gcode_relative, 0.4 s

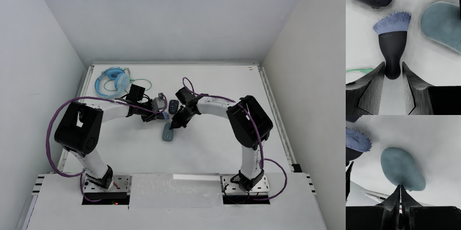R 273 18 47, 4 45 -89, -57 -72 -39, 0. L 337 111 43, 25 -63 -74, -96 -26 -10, 25. Camera -110 13 856, 49 0 -87, 0 -100 0

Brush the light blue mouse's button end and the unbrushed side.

T1 G91 G1 X0.1 Y-0.3 Z0.2
T2 G91 G1 X-9.5 Y1.2 Z-0.1 A0.5 B1.2 C-4.1 S0.0
